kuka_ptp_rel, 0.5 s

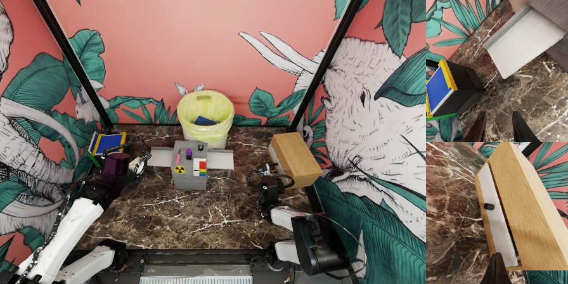R joints 9 76 15 33 35 -28, 323 -356 94, 79 -47 -38, -13 -74 66, 0. L joints -15 56 50 -35 -10 32, 299 252 214, 75 -4 -66, -47 -74 -49, 31. Camera -122 -35 904, 63 -3 -77, -1 -100 3

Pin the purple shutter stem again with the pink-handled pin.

L: PTP_REL {A1 -15.20, A2 3.82, A3 4.72, A4 -2.42, A5 -10.35, A6 -23.40}
L: GRIP(30.0)
